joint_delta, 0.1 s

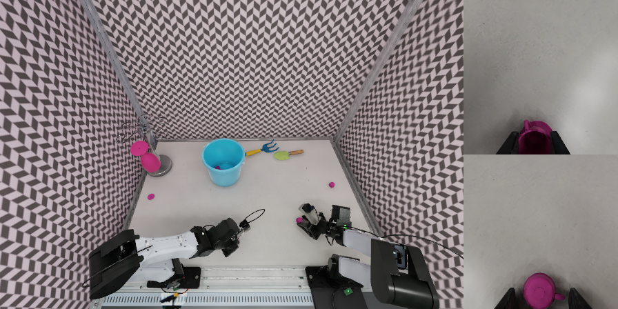R joints -11 70 8 2 -39 -46, 219 -241 13, 50 54 -68, 72 -69 -1, 44. L joints -62 69 23 -10 -2 -2, 133 66 42, 28 -48 -83, -86 -51 0, 25. Camera -102 65 887, 64 2 -77, 0 -100 -2

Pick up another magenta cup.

R502501500506503506491 L501515480524504503493
